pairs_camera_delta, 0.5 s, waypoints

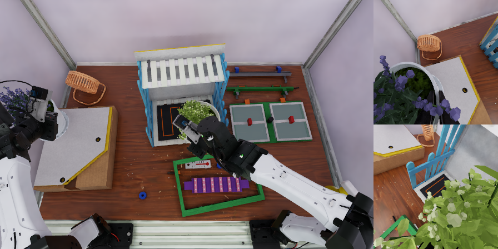R 6 26 731, -54 -24 80, 56 -82 13, 6. L -415 -28 690, 1 -41 91, 96 26 11, 9. Camera 875, -1 -42 -91

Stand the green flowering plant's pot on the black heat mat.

R: position x=+1 y=+16 z=+33 rotation rx=-1.8 ry=+0.4 rz=-1.7 grip=-6 | L: position x=+0 y=+0 z=+0 rotation rx=-0.1 ry=+0.0 rz=+0.1 grip=-9
